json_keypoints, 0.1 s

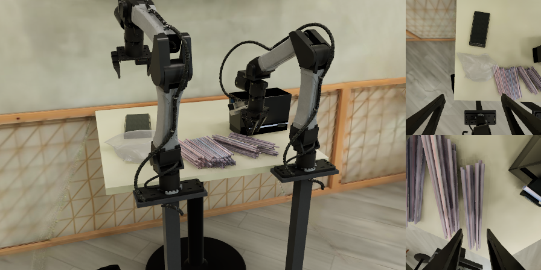R 246 -154 74, 4 4 -100, 57 -82 -1, 43. L 275 275 317, 46 0 -89, 0 -100 1, 93. Camera -1004 455 613, 88 -29 -37, -31 -95 0
{"right": {"points": [240.7, -158.5, 193.7, 228.0, -128.4, 74.1, 263.8, -180.0, 73.8]}, "left": {"points": [219.8, 275.6, 423.8, 275.2, 218.6, 317.7, 274.9, 331.7, 317.0]}}

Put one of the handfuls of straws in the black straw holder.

{"right": {"points": [241.6, -156.6, 180.4, 228.1, -126.5, 60.8, 264.1, -178.3, 60.3]}, "left": {"points": [219.8, 275.6, 423.9, 275.3, 218.5, 317.8, 275.0, 331.7, 317.1]}}
